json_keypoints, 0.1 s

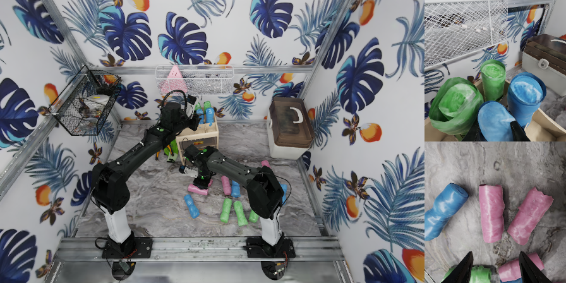R 261 -12 97, 5 10 -99, 95 -30 1, 55. L 509 1 308, 76 -58 -29, -61 -79 0, 26. Camera -116 -58 886, 62 0 -78, 0 -100 0
{"right": {"points": [255.3, -24.6, 216.4, 225.3, -1.0, 96.6, 296.5, -23.3, 97.7]}, "left": {"points": [418.5, 70.7, 343.7, 495.2, -17.7, 308.5, 523.4, 18.9, 308.5]}}

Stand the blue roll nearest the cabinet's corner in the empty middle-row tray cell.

{"right": {"points": [252.7, -20.0, 214.9, 219.4, -0.5, 95.4, 290.3, -21.4, 95.1]}, "left": {"points": [416.9, 71.1, 343.6, 501.2, -6.5, 306.7, 513.4, 9.3, 306.6]}}
